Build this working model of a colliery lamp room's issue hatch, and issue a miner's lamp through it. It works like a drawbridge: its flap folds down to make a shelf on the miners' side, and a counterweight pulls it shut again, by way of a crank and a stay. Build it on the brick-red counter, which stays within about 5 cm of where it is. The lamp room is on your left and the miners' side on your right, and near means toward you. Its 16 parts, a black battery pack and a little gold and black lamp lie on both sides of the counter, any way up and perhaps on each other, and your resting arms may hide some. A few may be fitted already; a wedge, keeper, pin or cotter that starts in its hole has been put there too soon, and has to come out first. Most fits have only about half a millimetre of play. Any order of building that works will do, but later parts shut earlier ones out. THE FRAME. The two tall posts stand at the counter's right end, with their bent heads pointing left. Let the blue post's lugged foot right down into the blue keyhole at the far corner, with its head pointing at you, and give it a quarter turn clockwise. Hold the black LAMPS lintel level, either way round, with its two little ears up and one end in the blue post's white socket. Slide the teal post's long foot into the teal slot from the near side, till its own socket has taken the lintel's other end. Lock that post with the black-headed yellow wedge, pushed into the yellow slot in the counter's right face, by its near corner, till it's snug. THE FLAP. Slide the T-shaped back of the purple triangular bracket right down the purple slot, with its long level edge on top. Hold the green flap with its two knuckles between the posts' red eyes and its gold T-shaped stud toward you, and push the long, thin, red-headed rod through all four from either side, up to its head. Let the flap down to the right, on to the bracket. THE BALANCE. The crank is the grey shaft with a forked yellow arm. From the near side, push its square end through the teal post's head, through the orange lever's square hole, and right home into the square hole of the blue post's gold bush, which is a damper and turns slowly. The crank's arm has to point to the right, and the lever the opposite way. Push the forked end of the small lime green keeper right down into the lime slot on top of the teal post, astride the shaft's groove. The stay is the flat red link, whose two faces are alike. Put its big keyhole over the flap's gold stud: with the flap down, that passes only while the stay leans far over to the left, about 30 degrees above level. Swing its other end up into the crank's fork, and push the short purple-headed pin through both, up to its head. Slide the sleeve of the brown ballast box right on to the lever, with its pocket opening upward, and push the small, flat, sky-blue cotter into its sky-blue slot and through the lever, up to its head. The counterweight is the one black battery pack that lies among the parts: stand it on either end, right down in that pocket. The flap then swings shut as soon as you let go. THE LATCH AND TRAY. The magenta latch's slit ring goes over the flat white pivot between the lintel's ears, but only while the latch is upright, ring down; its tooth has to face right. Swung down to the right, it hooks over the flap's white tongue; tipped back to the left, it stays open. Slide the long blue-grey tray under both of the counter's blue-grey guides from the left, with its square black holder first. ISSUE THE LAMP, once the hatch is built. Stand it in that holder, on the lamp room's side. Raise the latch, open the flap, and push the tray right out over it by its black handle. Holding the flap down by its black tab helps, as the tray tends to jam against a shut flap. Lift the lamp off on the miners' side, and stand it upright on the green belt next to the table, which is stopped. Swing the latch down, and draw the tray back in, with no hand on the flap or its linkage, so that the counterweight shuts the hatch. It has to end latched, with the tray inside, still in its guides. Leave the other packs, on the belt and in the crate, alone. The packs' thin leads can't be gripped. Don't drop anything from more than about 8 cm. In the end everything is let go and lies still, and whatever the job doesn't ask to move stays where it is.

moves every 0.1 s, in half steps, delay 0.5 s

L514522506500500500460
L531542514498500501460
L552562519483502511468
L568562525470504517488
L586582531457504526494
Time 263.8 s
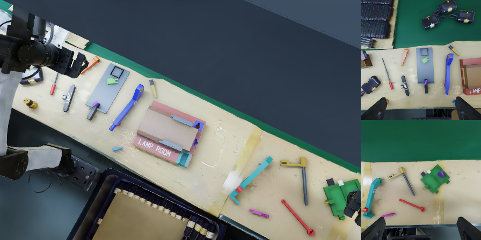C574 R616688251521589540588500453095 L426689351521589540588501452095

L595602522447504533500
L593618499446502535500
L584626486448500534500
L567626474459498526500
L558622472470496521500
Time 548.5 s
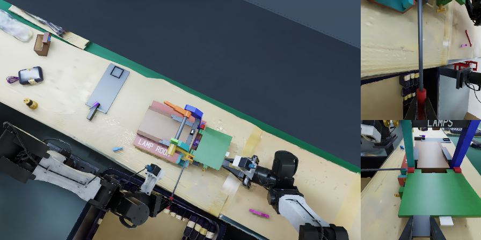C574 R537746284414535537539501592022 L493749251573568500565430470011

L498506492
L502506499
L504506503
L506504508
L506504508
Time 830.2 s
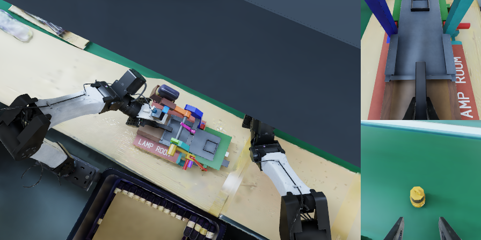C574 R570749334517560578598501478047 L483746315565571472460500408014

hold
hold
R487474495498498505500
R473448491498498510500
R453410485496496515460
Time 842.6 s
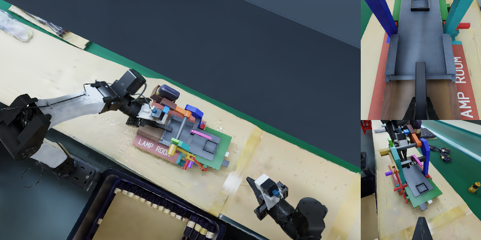C574 R548711268442541570578501563000 L482746315565571472460500409014

L429500528502498504490
L429500528
L429502528503498505490
L429502528503498505490
L429502528504498507490
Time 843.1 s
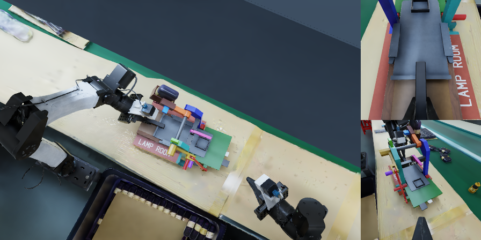C574 R548711268442541571578500563000 L474746320566569471459500409014

L450502520504500507490
L469502515504500507490
L485502510504502507490
L490502507504502507490
L490502507502500508490
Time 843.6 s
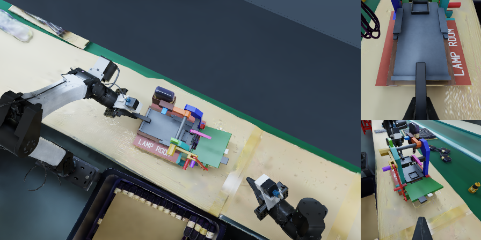C574 R548711268442541571578500563000 L462746324567568471460501408014

L492504506501500506490
L492504506501500506490
L494504505
L494506505
L495506504
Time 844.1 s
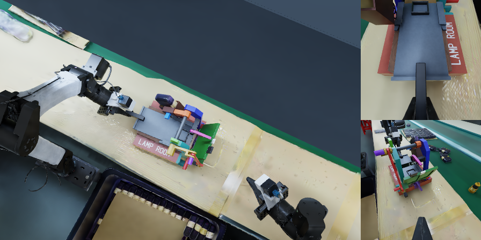C574 R548711268442541571578501563000 L459746325567569472460501408014

L495506504
L495506504
L497506504
L497506504
L497504504
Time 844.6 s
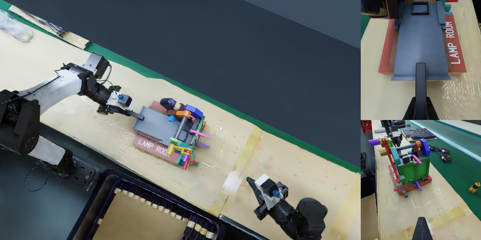C574 R548711268442541571578501563000 L458745326566569471460500408014

L497504504
L497504504
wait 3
L500502500500500500516
L499500498500500500516
L501498497499500498514
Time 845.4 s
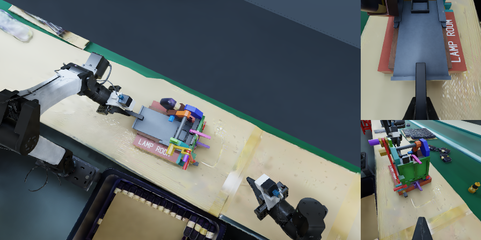C574 R548711268443541571578501563000 L458746326565570471460500408014

L518480491495500485500
L521466492494502478500
L519456493492502475500
L512446497492502475500
L510438502496502473500
L503428505498504472500
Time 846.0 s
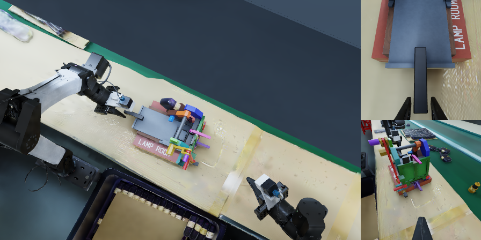C574 R548711268443541571578501563000 L454750327557578474461498408029

L498422505498504472500
L507430501498506472500
L519442493500506473500
L529454486500506473500
L531458490500506473500
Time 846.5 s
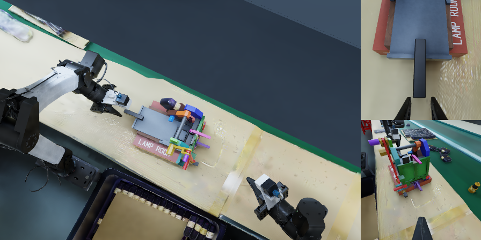C574 R548711268443541571578501563000 L450748329556578473463495407029

L532458493500504473500
L533458495502504472500
L534458497502502472500
L530462499501500475500
L526470498498500479500
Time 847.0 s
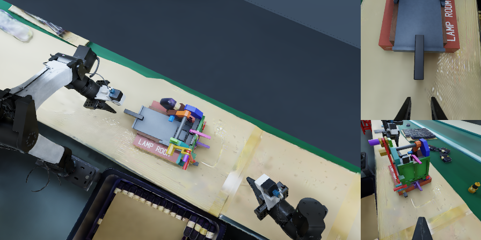C574 R548711268443541571578501563000 L447744329556578472462494408029

L521480498496500482500
L516486497496498487500
L512492497496498491500
L506496499
hold
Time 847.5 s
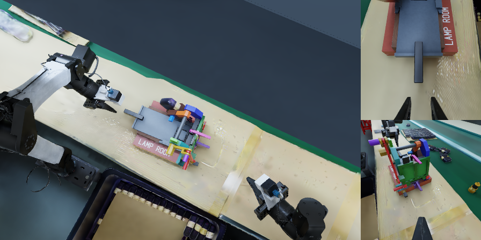C574 R548711268443541571578501563000 L448741329561575473460499408029

hold
L500504500
L498504501
L498504501
L498504501
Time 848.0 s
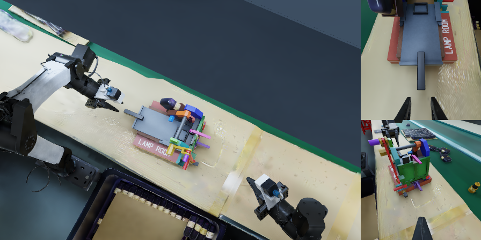C574 R548711268443541571578501563000 L451739329565570472460500408029

L498504501
L498504501
L498504501
L498504501
L498504501
L498504501
L498504501
L499504498
L499504498
hold
L499504498
L499502498
L498502496
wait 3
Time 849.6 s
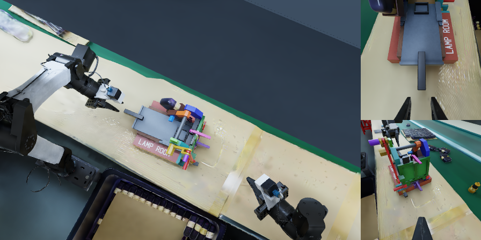C574 R548711268443541571578501563000 L451739329565571472461500408029

done
